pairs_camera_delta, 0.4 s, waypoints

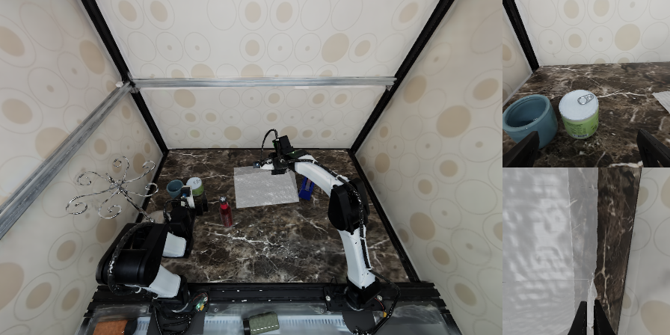R 92 -10 906, -32 10 94, -10 -99 7, 8. L -256 120 798, -8 -63 77, 99 0 10, 95. Camera 796, 1 -64 -77

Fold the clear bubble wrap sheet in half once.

R: position x=-3 y=-1 z=+12 rotation rx=+1.0 ry=-1.0 rz=-0.5 grip=-8
